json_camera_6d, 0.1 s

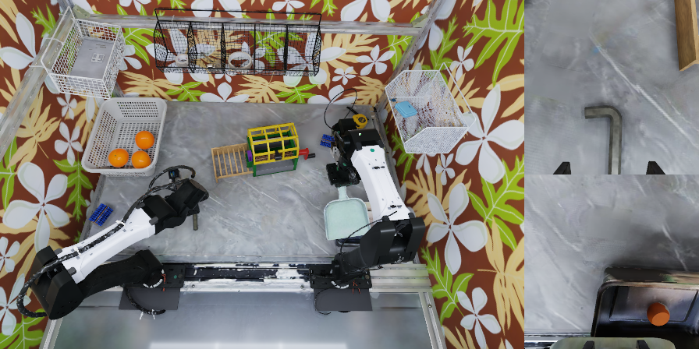R 251 31 894, 9 46 89, 99 -17 -2, 24. L -254 83 929, -13 -14 98, 98 -16 11, 45. Camera 981, 2 -49 -87
{"right": {"position": [0.251, 0.031, 0.894], "rotation": [-0.140, -0.874, 0.465, 0.986, -0.168, -0.019], "gripper": 0.024}, "left": {"position": [-0.254, 0.083, 0.929], "rotation": [-0.143, -0.977, -0.158, 0.981, -0.161, 0.109], "gripper": 0.045}}

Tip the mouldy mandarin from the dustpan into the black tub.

{"right": {"position": [0.223, 0.070, 0.890], "rotation": [0.000, -0.819, 0.573, 0.998, -0.039, -0.056], "gripper": 0.000}, "left": {"position": [-0.253, 0.083, 0.929], "rotation": [-0.145, -0.976, -0.160, 0.981, -0.163, 0.107], "gripper": 0.046}}
